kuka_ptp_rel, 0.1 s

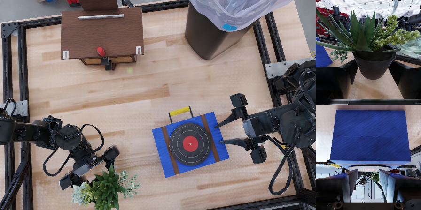R joints 38 60 24 -2 25 18, -128 -181 130, -10 82 -56, -99 -14 -1, 39. L joints -18 115 20 76 47 13, -227 170 72, -90 -38 -22, -40 92 1, 64. Camera -121 -3 697, 17 -3 -98, -15 -99 0

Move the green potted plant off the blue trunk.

R: GRIP(38.1)
L: PTP_REL {A1 -1.22, A2 0.88, A3 2.84, A4 -4.71, A5 4.31, A6 3.33}
L: GRIP(54.3)
